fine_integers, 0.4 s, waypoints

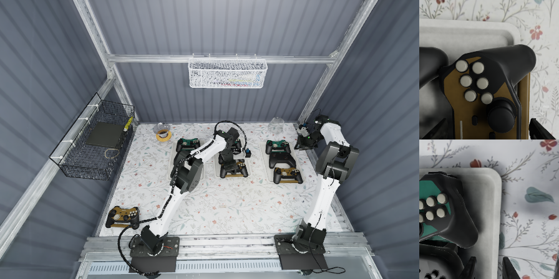R 480 -452 62, 21 20 -96, -1 -98 -20, 25. L 364 -58 51, -12 -36 -93, -99 -3 14, 77. Camera -118 78 867, 64 -1 -77, -2 -100 0
48000,-45199,6195,-29216,442,-3117,2458,36431,-5827,5145,20234,-19081,2347,7735

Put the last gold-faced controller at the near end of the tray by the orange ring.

48009,-45203,6219,-29218,441,-3131,2490,36964,-4075,9708,20260,-19113,2411,7722
